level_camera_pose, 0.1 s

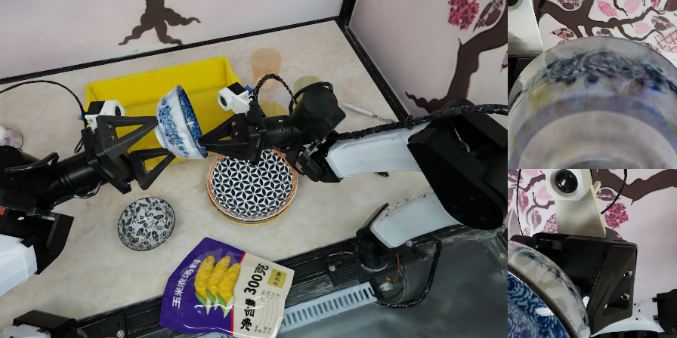R -77 461 317, -96 -13 -26, -13 99 -4, 4. L -143 415 288, 91 -13 40, -13 -99 -3, 75. Camera 711, 0 87 50, 100 0 0
R481615329404487474487599496004 L464604322591487540487401497075

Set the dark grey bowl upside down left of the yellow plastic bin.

R481615329404487474487599495000 L464602323590485542486401495076
